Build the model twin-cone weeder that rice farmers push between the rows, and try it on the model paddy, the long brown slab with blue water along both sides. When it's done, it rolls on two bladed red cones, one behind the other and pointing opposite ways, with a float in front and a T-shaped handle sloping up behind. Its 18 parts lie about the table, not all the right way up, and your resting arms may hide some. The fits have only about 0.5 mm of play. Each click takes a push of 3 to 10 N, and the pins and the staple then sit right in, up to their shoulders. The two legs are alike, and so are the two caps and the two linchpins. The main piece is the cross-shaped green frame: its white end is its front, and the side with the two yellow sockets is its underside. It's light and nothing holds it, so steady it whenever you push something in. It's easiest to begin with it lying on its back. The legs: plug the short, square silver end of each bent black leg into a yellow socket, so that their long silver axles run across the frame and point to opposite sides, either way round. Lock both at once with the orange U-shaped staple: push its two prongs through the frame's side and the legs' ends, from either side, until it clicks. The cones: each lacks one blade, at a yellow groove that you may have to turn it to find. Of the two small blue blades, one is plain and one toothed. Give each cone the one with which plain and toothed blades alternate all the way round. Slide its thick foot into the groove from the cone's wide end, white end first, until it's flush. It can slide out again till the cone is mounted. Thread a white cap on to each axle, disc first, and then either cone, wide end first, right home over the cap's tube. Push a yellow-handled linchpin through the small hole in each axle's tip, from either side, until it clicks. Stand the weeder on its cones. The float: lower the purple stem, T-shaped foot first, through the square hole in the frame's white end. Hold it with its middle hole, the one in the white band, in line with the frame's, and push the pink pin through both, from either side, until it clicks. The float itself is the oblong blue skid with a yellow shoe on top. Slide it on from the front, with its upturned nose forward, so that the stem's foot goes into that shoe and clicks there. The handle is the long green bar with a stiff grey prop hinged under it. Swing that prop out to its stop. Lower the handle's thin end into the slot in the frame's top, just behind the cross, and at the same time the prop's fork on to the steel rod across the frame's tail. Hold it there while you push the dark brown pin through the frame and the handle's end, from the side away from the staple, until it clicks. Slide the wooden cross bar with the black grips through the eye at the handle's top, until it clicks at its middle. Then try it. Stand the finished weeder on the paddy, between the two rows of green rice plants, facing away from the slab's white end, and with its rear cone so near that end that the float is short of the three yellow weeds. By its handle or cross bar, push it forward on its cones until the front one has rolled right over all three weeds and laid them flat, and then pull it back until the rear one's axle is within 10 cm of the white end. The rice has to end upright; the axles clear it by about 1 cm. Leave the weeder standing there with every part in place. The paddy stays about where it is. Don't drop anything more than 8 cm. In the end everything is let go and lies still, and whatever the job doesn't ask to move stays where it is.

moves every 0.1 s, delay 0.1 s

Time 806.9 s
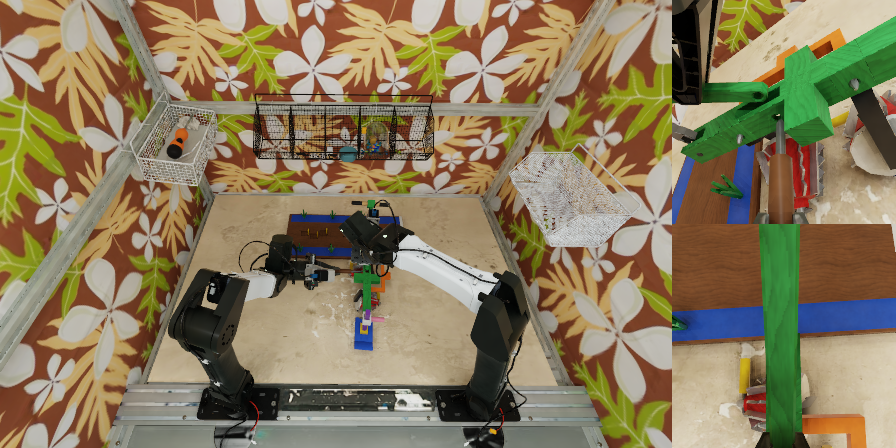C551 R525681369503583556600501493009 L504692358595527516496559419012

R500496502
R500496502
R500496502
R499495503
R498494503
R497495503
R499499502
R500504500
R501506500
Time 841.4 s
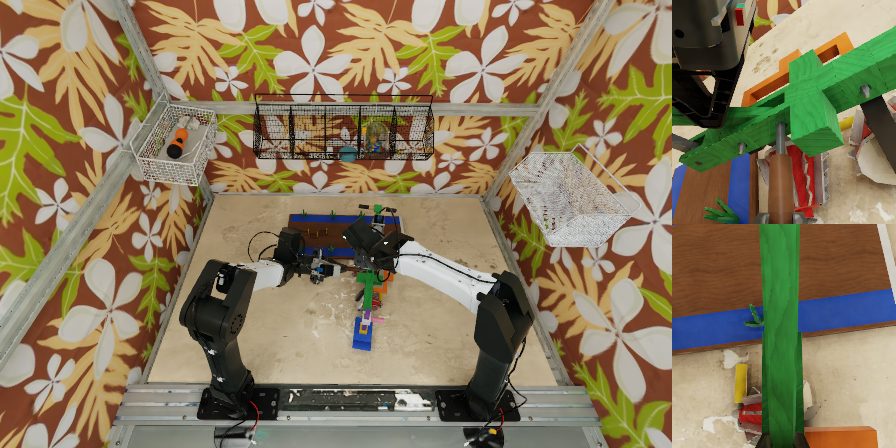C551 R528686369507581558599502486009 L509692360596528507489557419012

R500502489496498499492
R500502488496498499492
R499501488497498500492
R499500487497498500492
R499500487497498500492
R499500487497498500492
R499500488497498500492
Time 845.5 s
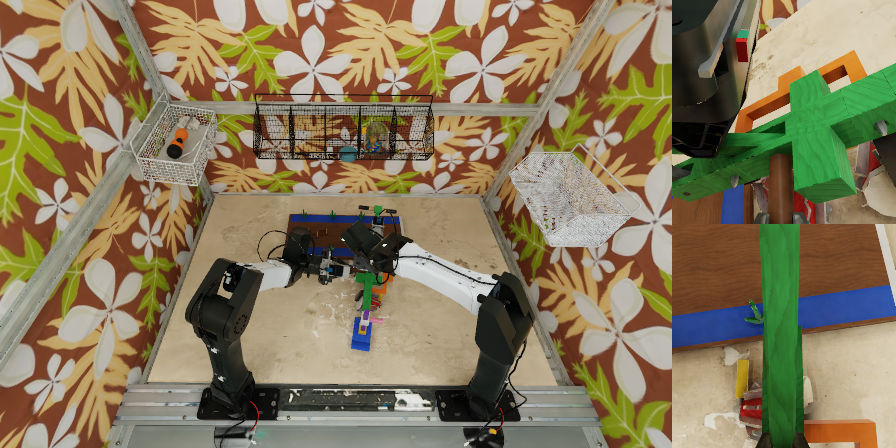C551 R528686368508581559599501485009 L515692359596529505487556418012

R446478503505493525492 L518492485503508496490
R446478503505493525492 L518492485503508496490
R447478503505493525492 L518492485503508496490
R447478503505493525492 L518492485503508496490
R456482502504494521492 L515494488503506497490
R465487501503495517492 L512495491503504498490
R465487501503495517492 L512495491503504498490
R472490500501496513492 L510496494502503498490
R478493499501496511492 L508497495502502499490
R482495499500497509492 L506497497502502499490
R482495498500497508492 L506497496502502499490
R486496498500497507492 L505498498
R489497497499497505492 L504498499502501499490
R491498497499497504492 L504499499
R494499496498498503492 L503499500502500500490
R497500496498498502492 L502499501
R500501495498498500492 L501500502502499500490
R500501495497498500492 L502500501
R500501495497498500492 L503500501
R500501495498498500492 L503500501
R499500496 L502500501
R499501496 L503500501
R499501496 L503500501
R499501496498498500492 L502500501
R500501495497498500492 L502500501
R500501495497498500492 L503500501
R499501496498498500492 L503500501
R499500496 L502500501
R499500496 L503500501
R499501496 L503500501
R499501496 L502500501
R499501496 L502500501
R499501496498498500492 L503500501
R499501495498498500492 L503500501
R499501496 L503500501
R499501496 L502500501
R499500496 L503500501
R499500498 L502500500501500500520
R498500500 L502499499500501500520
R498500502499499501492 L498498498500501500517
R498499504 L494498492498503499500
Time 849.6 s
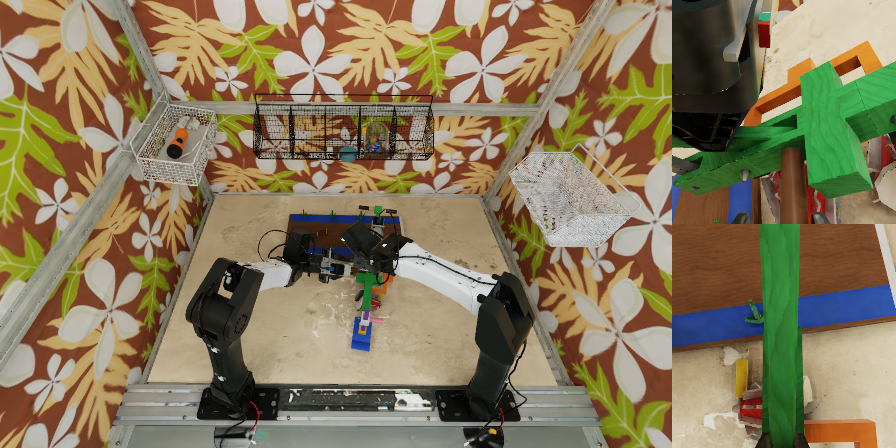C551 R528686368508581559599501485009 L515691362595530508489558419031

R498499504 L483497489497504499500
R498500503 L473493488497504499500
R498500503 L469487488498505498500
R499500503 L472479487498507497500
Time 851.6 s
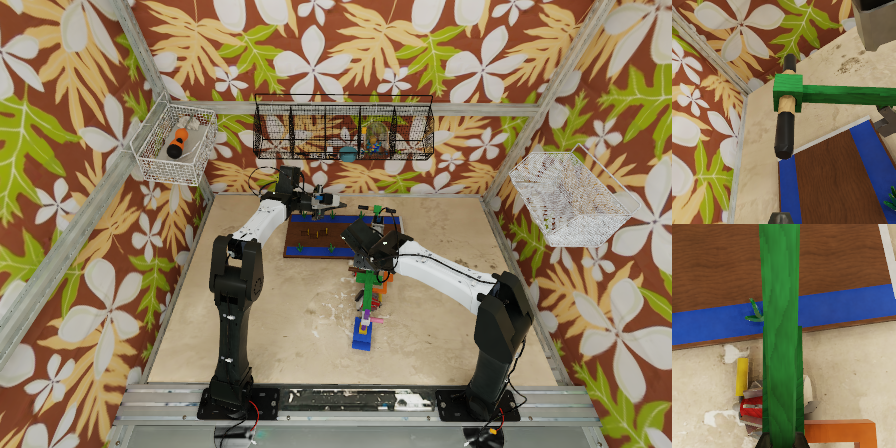C551 R528686368507582557599501486009 L509665401597523509494557418000

L508502488490506496500
L510501487491506496500
L512501488492506496500
L513500490494506496500
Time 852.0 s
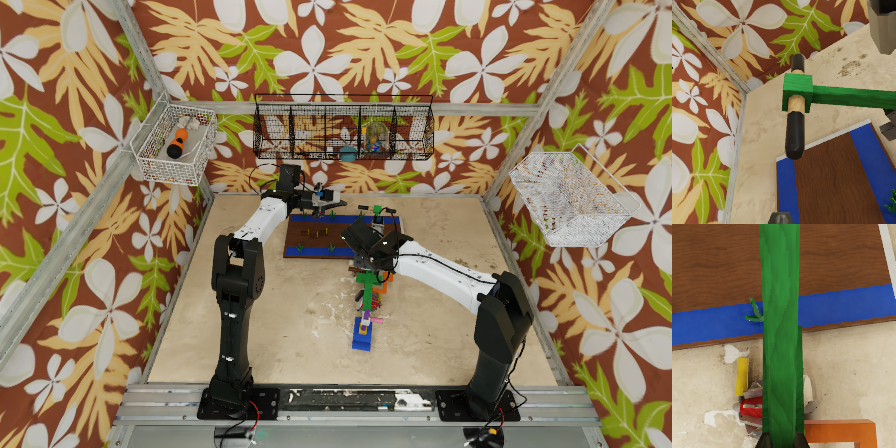C551 R528686368507582557599501486009 L509665402597523509496553415000

L514499489495506496500
L513499488496507497500
L510500488496507497500
L507501488496506497500
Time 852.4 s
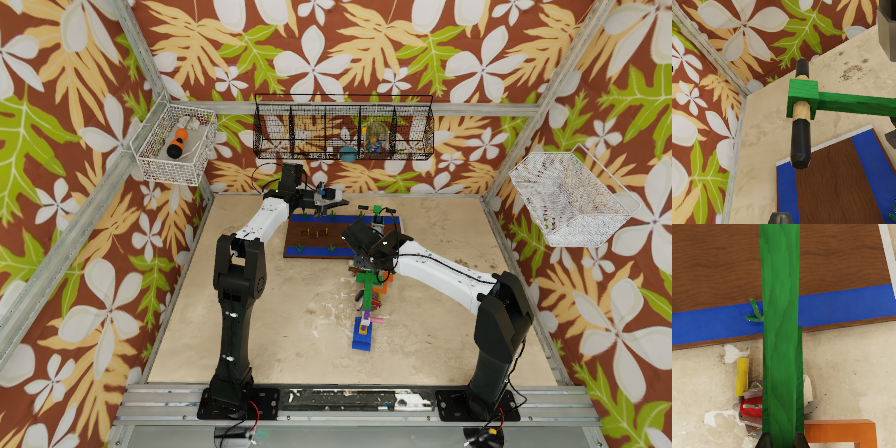C551 R528686368507582557599501486009 L511664402597522509496553415000

L506504487495506498500
L506504486494506498500
L506504486494506498500
L506504486495506498500
L506504486495506498500
L506504486495506498500
L506504486495506498500
L506504486495506498500
L506504487495506498500
L505503489496505498500
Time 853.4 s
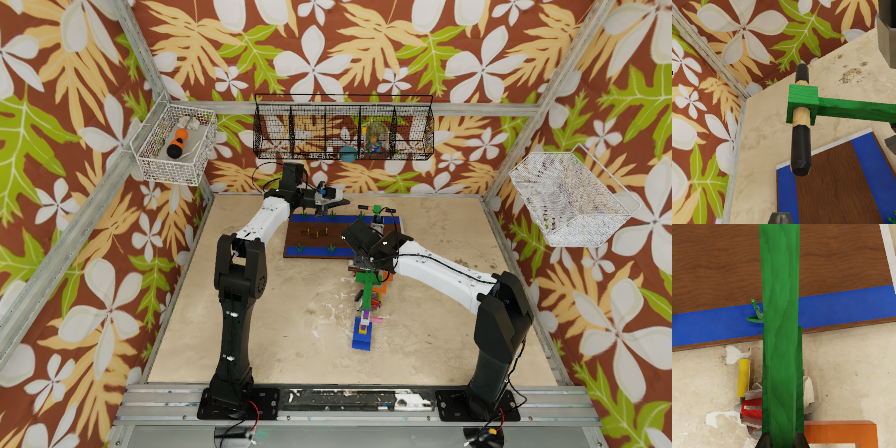C551 R528686368507582557599502486009 L512664401598521506494551414000

L502504493497503498500
L500504496498502499500
L500504497
L500503497
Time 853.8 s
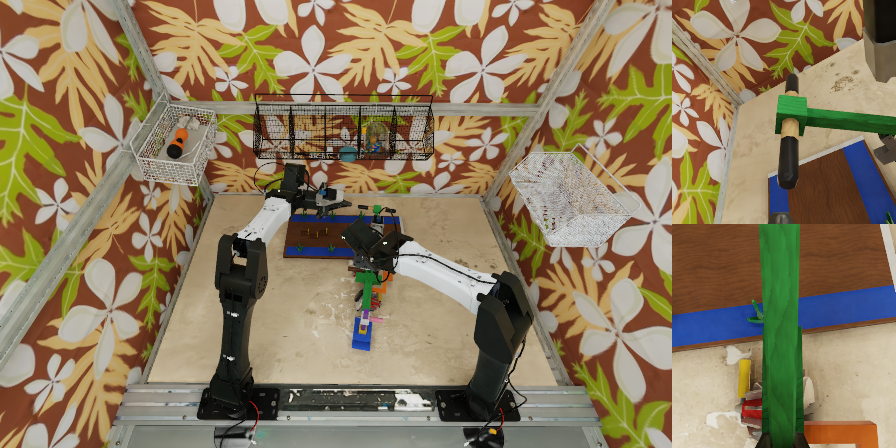C551 R528686368507582558599502486009 L512664400598520504493550414000

L500503497
L500503497
L500503497
L500503497
L500503498
L500504498
L500504498
L500504499
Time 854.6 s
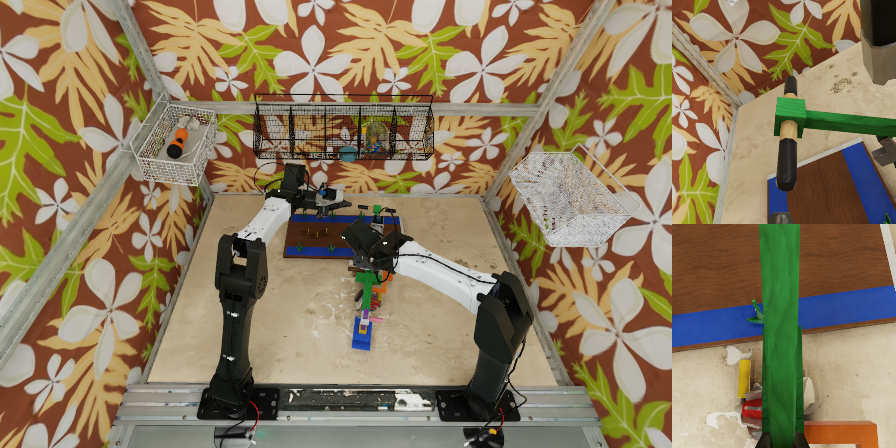C551 R528686369507581558599502486009 L512663399598520503493550414000

L500504499
L504506498
L507508498
L510508498
L510505499
L508504501
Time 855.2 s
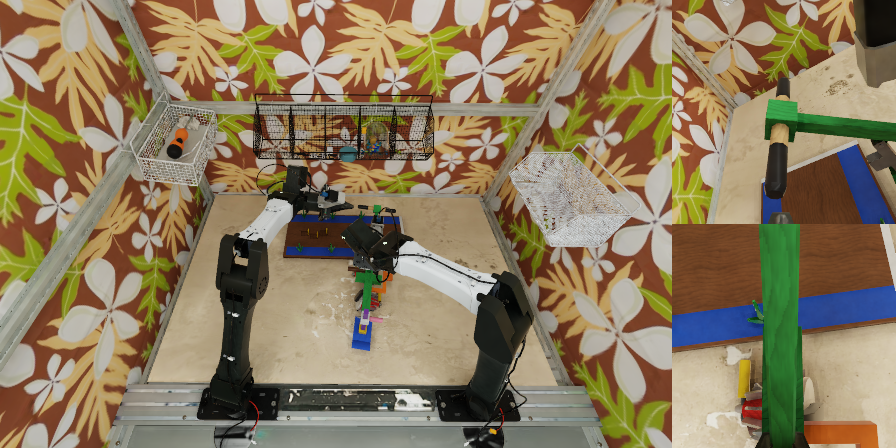C551 R528686369507581558599502486009 L515665398598520502492549413000

L506504502
L505504503
L506504503
L506504503
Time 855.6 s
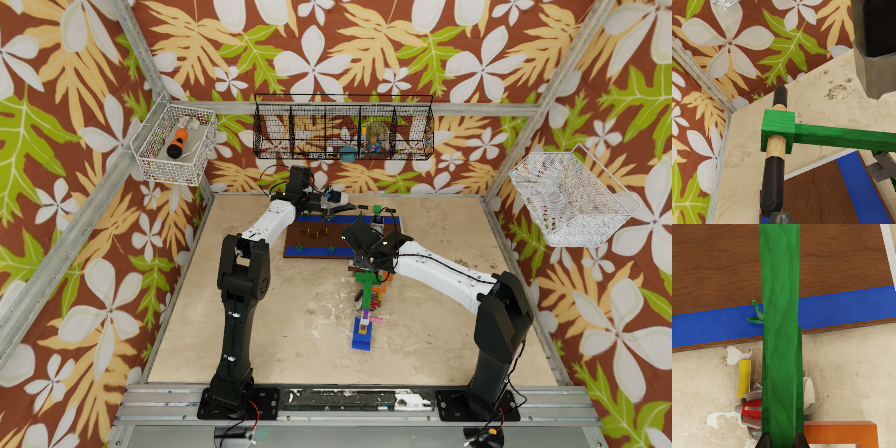C551 R528686369507581558599502486009 L517665397598519501491550414000

L506505503
L506505503
L506505503
L505504503
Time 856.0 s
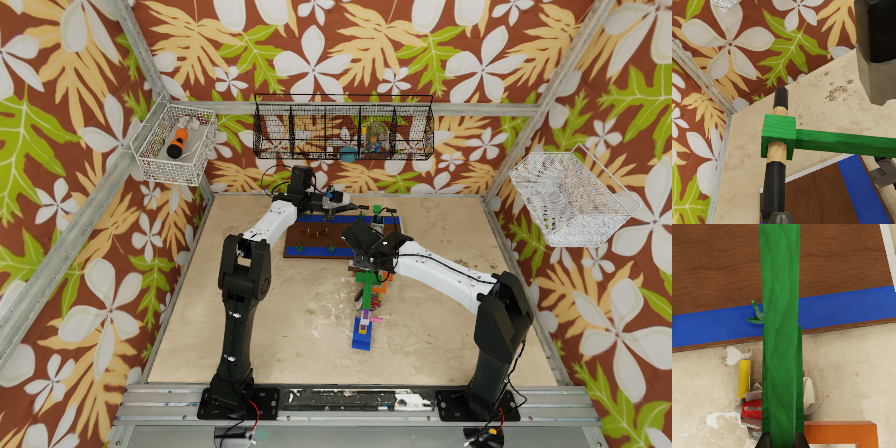C551 R528686369507581558599502486009 L517665397598519501492549413000

L505505502
L504505502
L504505502
L504505502
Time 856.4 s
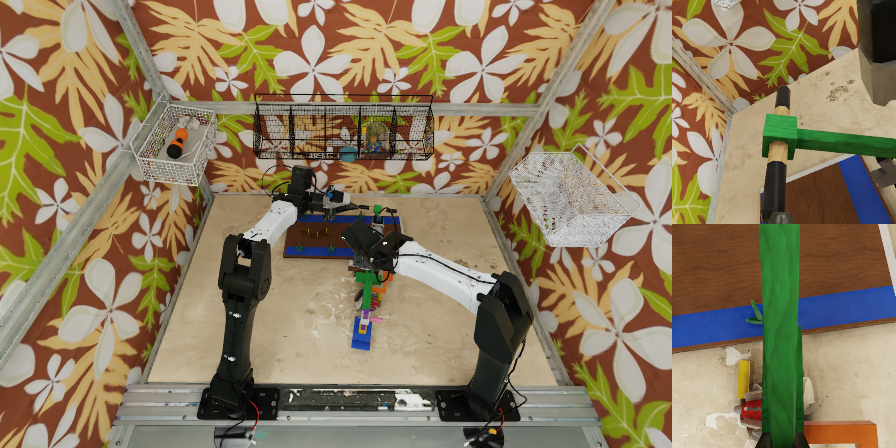C551 R528686369507581558599502485009 L518665398598519501492549413000

L504505502
L504505502
L504505502
L504505502
L504504502
L502504502
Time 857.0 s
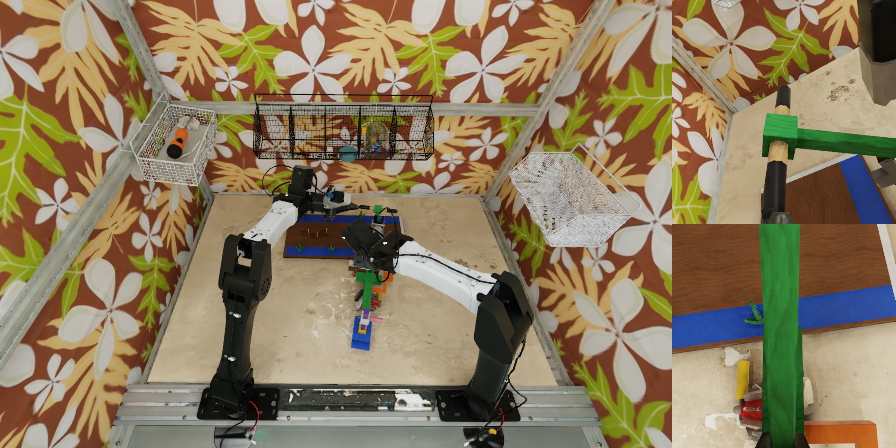C551 R528686369507581558599502485009 L518665398598519502492550414000

L502504501
L501504501
L501504501
L501503501
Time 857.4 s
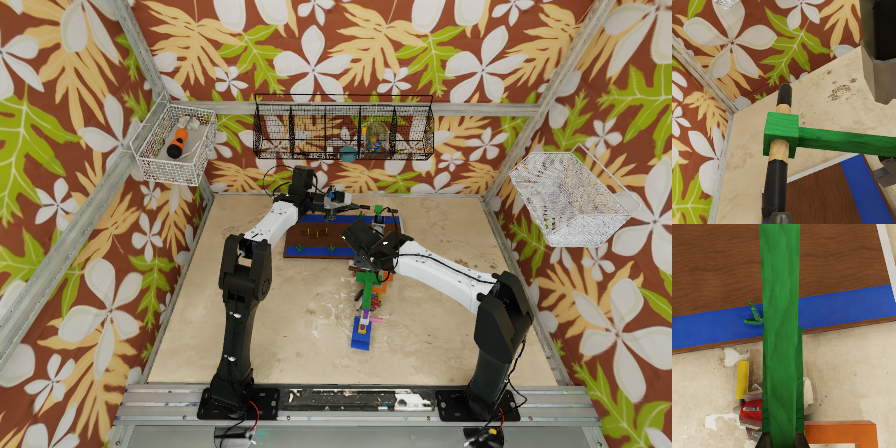C551 R528686369507581558599502484009 L518665398598519502492550414000

L501503501
L501503501
L501503501
L501503501
L501503501
L501503500
L501502500
L501502500
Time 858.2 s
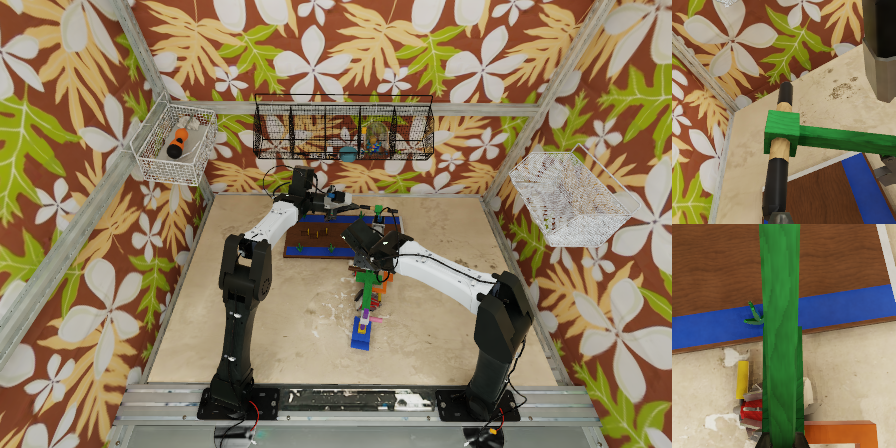C551 R528686369507581558599502484009 L518665398598519503493550414000

L501502500
L501502500
R497499499500499501524 L490501502
R496498499500499501524 L478501504
R497492496500500501518 L469499507499499499500
R501482495 L463493509499499498500
R501471487 L462487516495496494500
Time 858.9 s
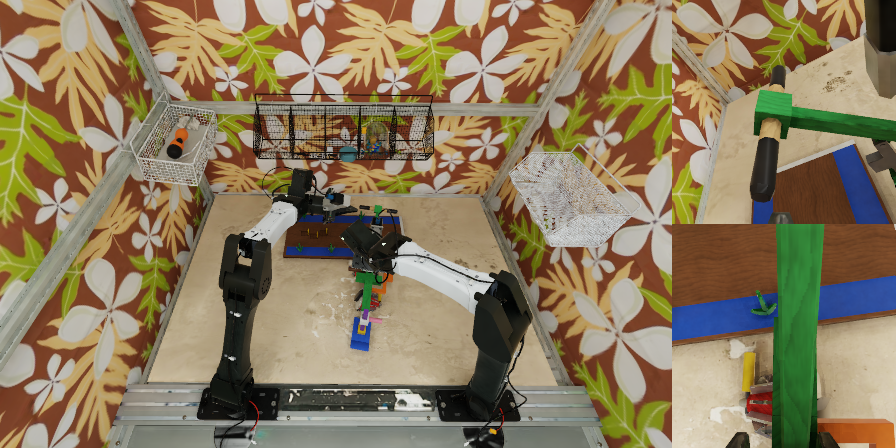C551 R526688367505583555599503486032 L513669400597522505494545411000

R501461481 L467485519490494492500
R503457480501498499500 L473486517486492490500
R508455483501495499500 L474489514483491489500
R514460488499490498500 L472489511481490489500
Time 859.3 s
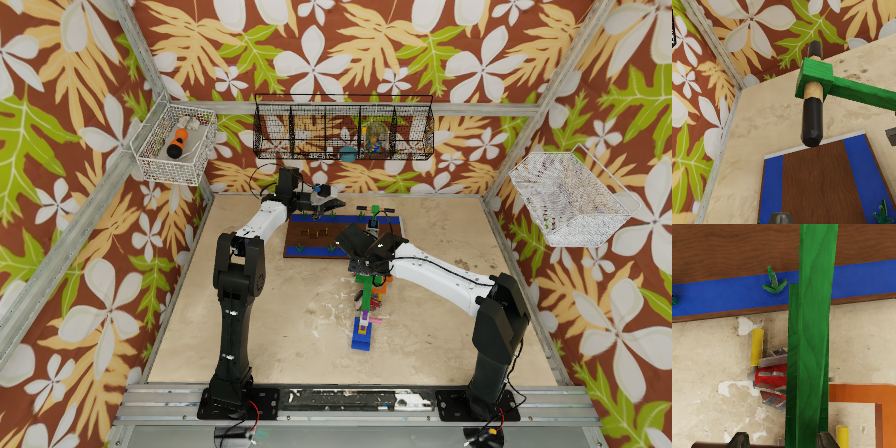C551 R524685362504585552599502489032 L507670405598518511504532405000

R516466490497484497500 L470480512483489488500
R517470493496479496500 L468472511486489489500
R517474495495477496500 L466467510488488489500
R518475496496475497500 L466463508489488490500
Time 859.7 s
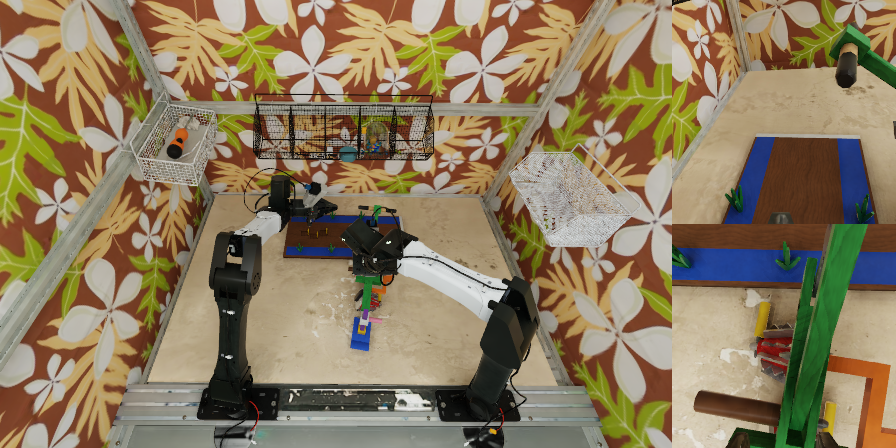C551 R525683359497590544600500507032 L500676408597514518518506402000

R516476494497473498500 L466461507489487490500
R515476493498472499500 L466461506490487490500
R516479491498472499500 L465463505489486490500
R516482490499472500500 L464465504489486491500
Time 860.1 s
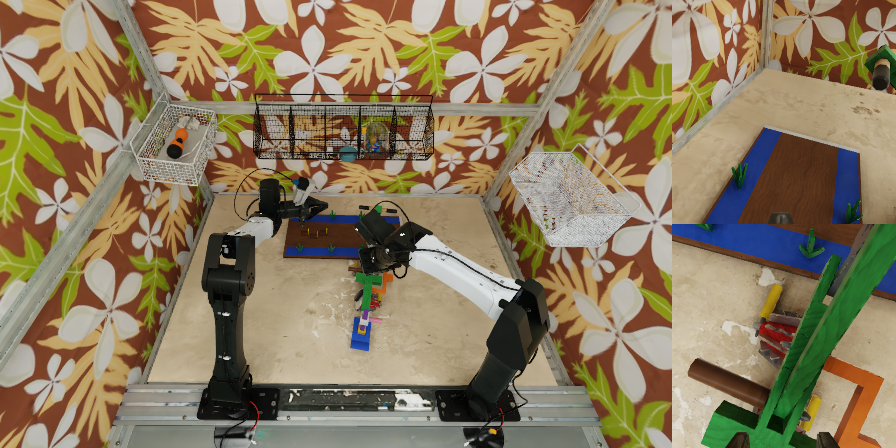C551 R527682358485593535595503532032 L492675410595511529530484406000

R516484490500472501500 L464466504489486491500
R515483490502471502500 L464466503489486491500
R513481491504471504500 L464467501489486492500
R511480492505471505500 L463468500488486492500
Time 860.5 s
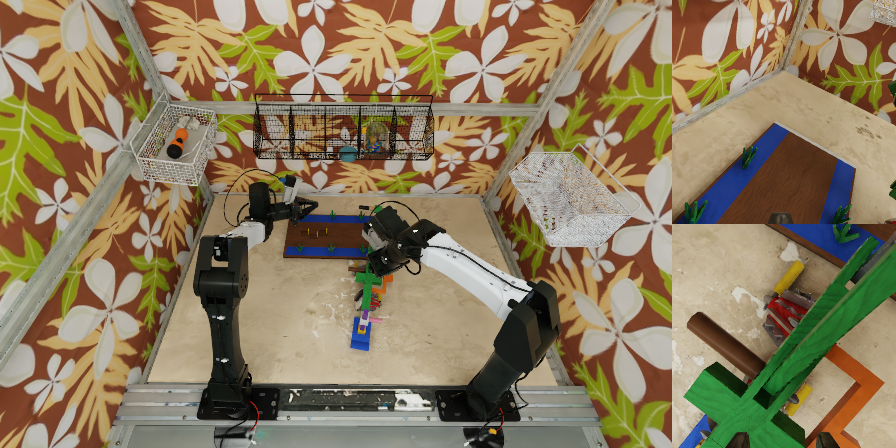C551 R531683355476594525583507555032 L484675410591511539541463416000

R510480493507471506500 L463468499488486492500
R509480494509471508500 L463469498488486492500
R509481493510471509500 L463472497487487492500
R509480494511472510500 L463474496487487492500
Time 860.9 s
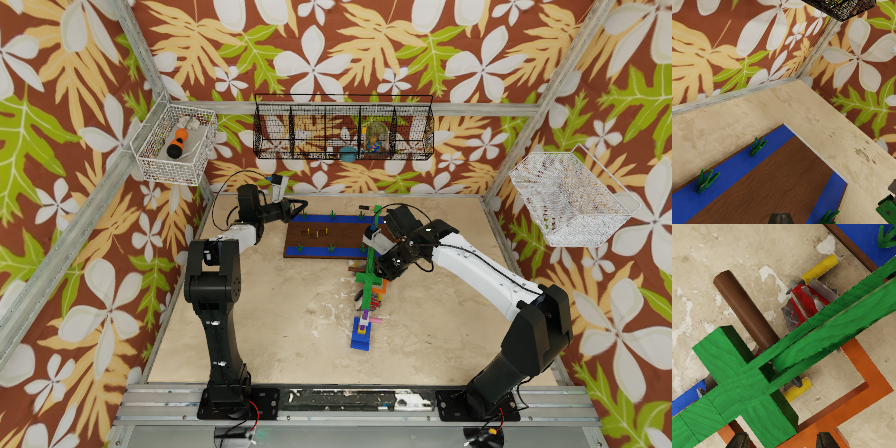C551 R533684353464592517566513575032 L475673410586513549548445431000

R507479495513472510500 L462476494486487493500
R507480494514472511500 L462478492485486493500
R506480493515472511500 L462478491485486493500
R506480494516474511500 L462478490485486493500
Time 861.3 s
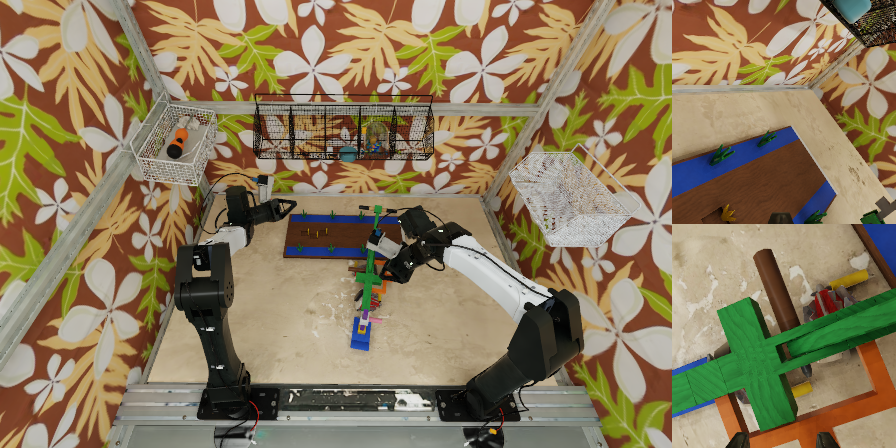C551 R536684351451587511544514589032 L466673409580518557551430450000

R505480494516476511500 L462480489484487493500
R505480494517479511500 L461481487484487493500
R505481495517480511500 L462482485484487493500
R504480496514485509500 L463483483484487493500
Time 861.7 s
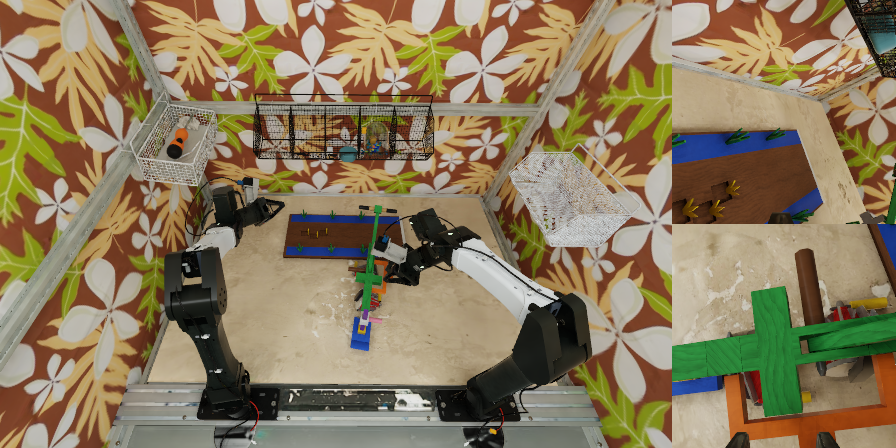C551 R537684350441580507523509597032 L456673407574525563551418473000

R502479499511491506500 L466483483485488493500
R502480499509495504500 L472483485489490495500
R503482498507497502500 L476484485492492496500
R504483498506499501500 L480483485495494497500
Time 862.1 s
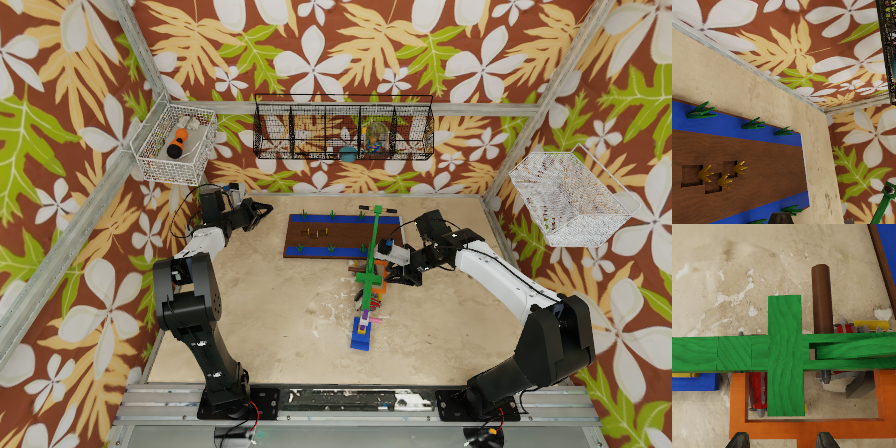C551 R536683350436577507516504599032 L448673404568532566548412493000

R504483498505500501500 L481482485497495498500
R505483499505500501500 L483480487499496499500
R505483498505500501500 L484480488500496499500
R505483498504500501500 L485480488501497499500
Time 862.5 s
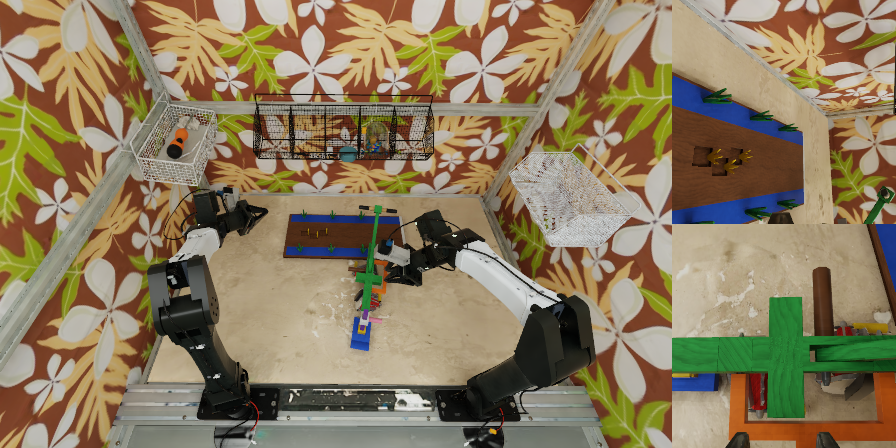C551 R536683350436577507515504599032 L445674401567535566545411502000

R505483498504500501500 L485479489501497499500
R505484498504500501500 L485479489502497499500
R505484498504500501500 L488478491503498500500
R505484499504500501500 L491478492505498501500
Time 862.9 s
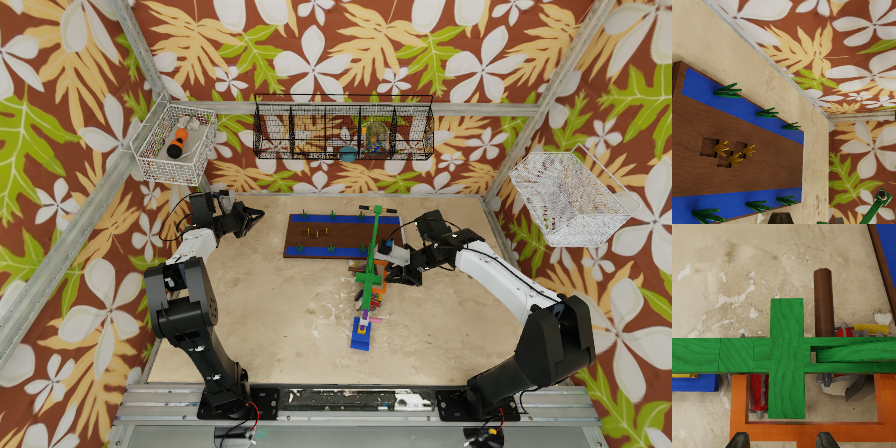C551 R536683350436576507515504599032 L443674399565537566544410507000

R505484498504500501500 L493478493506499501500
R505484499504501500500 L493477494506499501500
R506484499504501500500 L492477496506499501500
R506484499504501500500 L492477496507499501500
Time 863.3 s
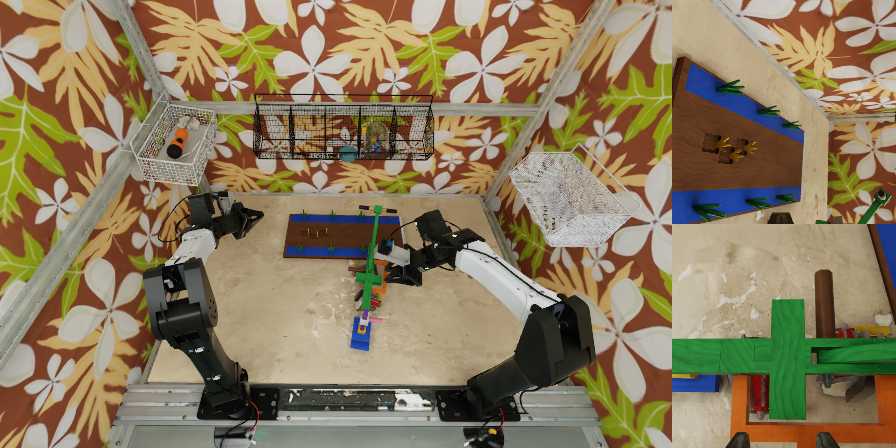C551 R536683350436576506514504599032 L443675399565537566543410508000

R506484499504501500500 L492477496507499501500
R506484499504501500500 L492476496507499501500
R506484499504501500500 L492476496507499502500
R505486499504501500500 L492476496507500502500
R504490499 L492476496507500502500
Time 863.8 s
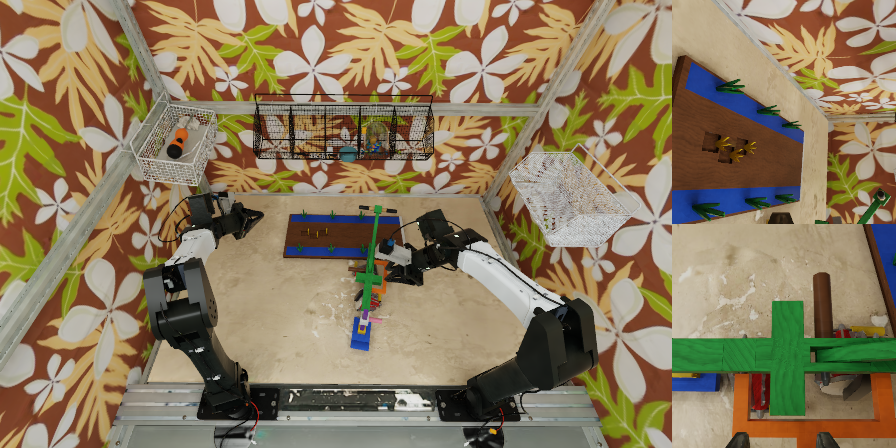C551 R537680349435576509515502599032 L443675399565538566543410509000

R502494501 L492476497508500502500
R502498501 L492475497508500502500
R502498501 L492475497508500502500
R502498502 L492475497508500502500
R502498502 L492475497508500502500
R501498502 L492475497508500502500
R501498502 L492475497508500502500
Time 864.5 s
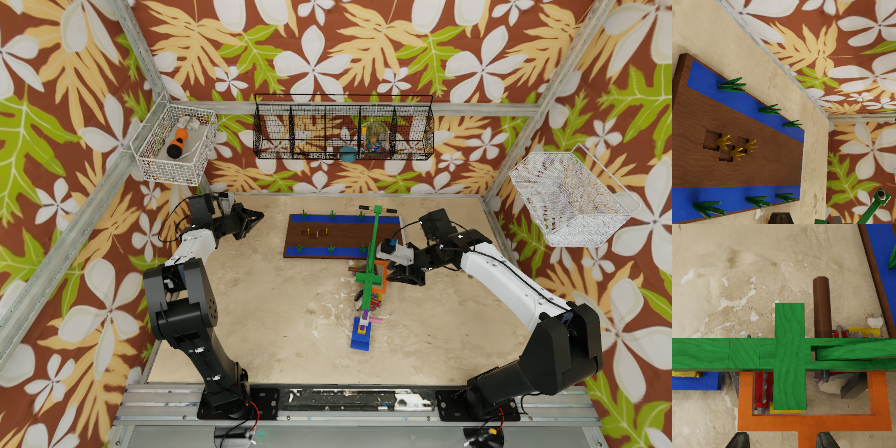C551 R537679349435575509515501599032 L443675398565538566543410509000

R501498502 L494477498508500502500
R501498502 L497482498506501501500
R501498502 L500490500504501501500
R501498502 L501495501503501500500
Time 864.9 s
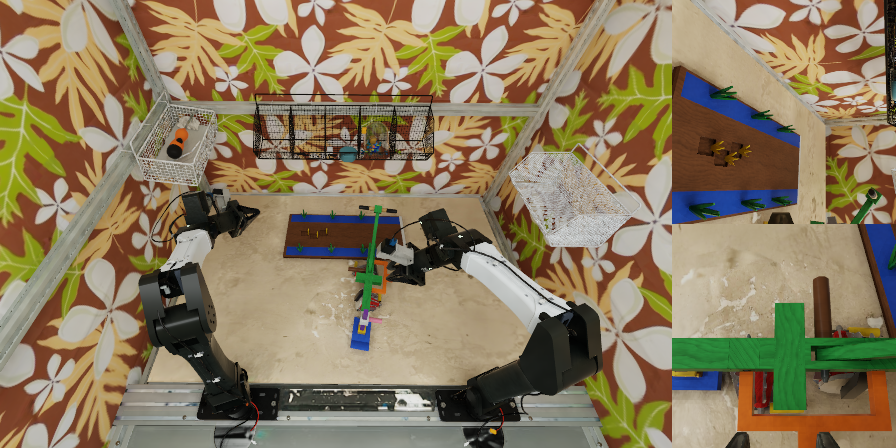C551 R537679349435575509515501599032 L441670397564536568544410506000

R501498502 L500495501
R501499502 L500496501
L501495501
L500495501
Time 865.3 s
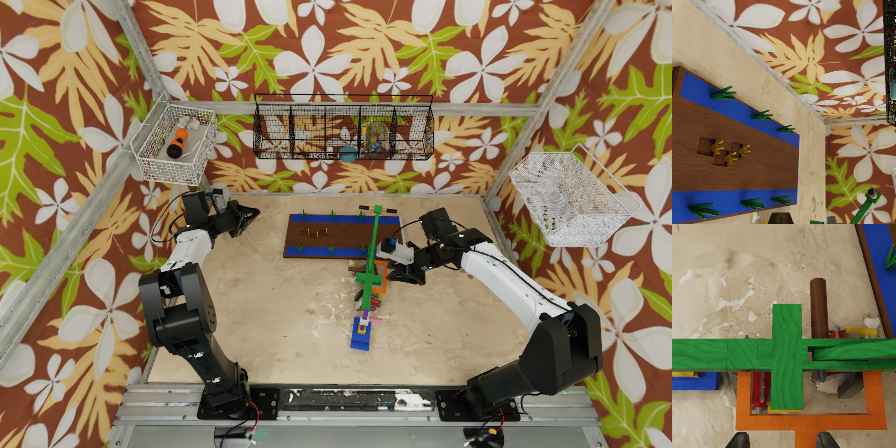C551 R537679349435576510515500599032 L441670397564536568544410506000

L500496501
R495509501 L500496501
R490517502 L500495501
R487523502 L500495501
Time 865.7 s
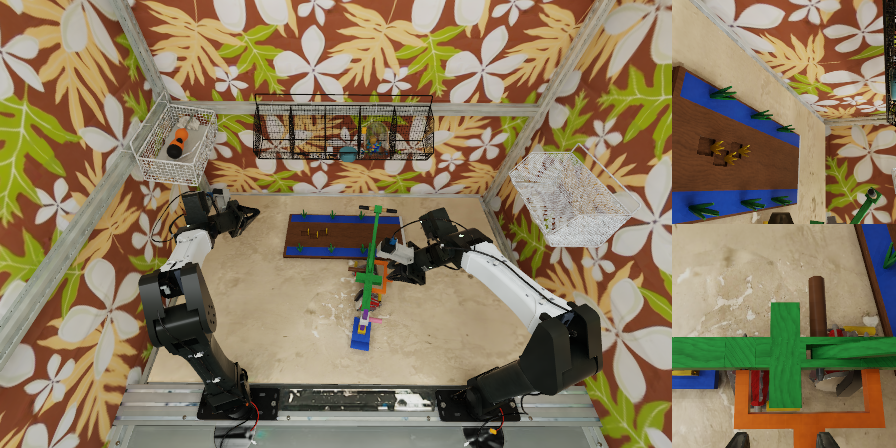C551 R537679350436576511516498599032 L441670397564536568544410506000

R486528501499500501500 L500495501
R486528501 L500495501
R487526502 L500496501
R488523502 L500496501
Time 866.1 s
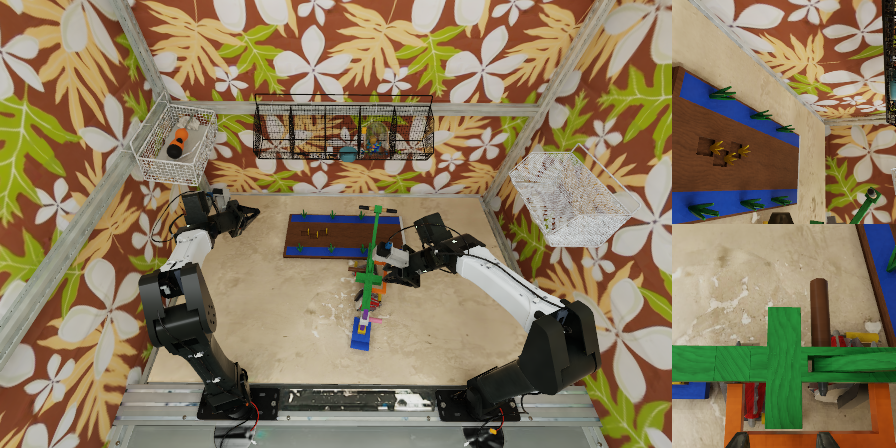C551 R534684350435575512515497599032 L441669398564535568544410505000

R489521501 L500497501
R491518501 L500498500
R492519500497501500500
R492520499496500500500
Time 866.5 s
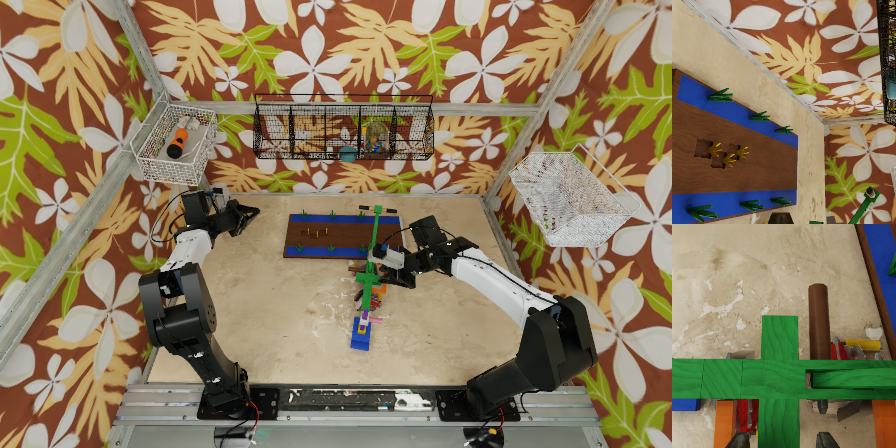C551 R532686351435575513515496599032 L441669398564535568544410504000

R492522498496500500500
R492521497496500500500
R494518497496500500500
R495515497497501500500
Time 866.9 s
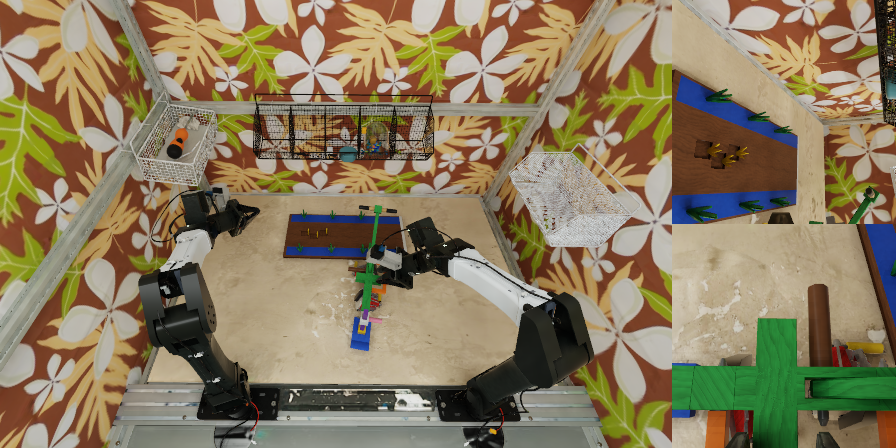C551 R531688352434575512515497599032 L441669398564534569544410503000

R496514497497501499500
R496514496496501499500
R496513496496500499500
R497513496496500500500
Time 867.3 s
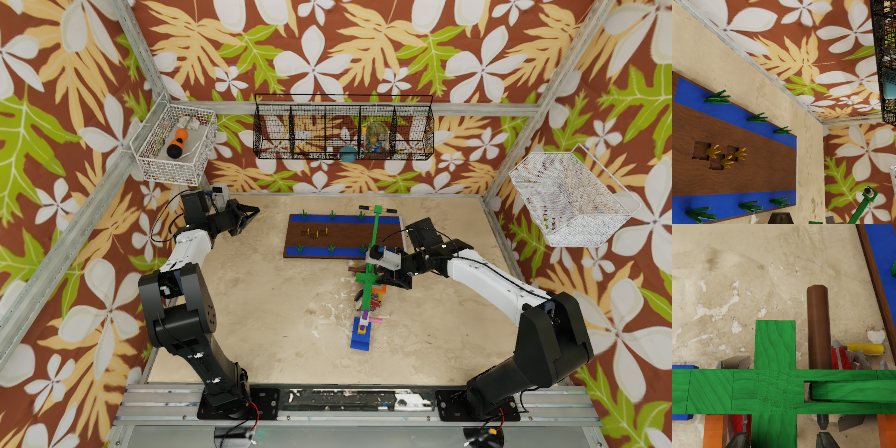C551 R531688352435575513515496599032 L441668398564534569544410503000

R497513496496500500500
R496513496496500500500
R496513496496500500500
R497513496496500500500
R497513496496500500500
R497513496496500500500
R496513496496500500500
R497513496496500500500
R497511496496500500500
R497509496
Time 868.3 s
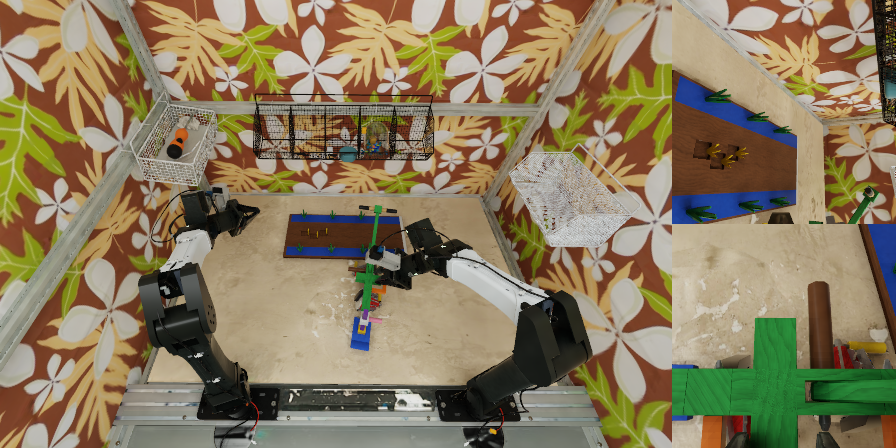C551 R531689352435575512515497599032 L441669398564534569544410503000

R497509496
R497509496
R497509496
R497509496
R497509496
R497507496
R497504498
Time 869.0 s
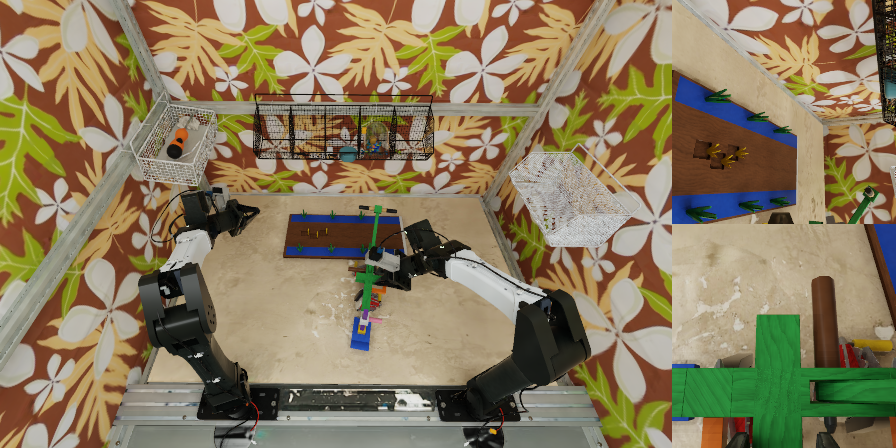C551 R531691351435576511516499599032 L441669398564534569544410503000

R498500499
hold
hold
hold
R499499499500499500468
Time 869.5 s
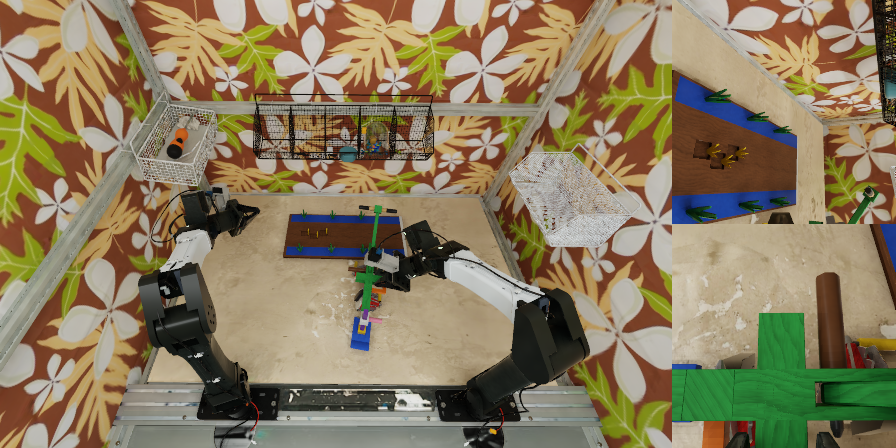C551 R531692351435576511516500599032 L441669398564534569544410503000

R499499499500499500468
R499499500500500500480
R499499500500500500480
R499499500500500500480
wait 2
R499495500
R499491500
R500486499
R500481500
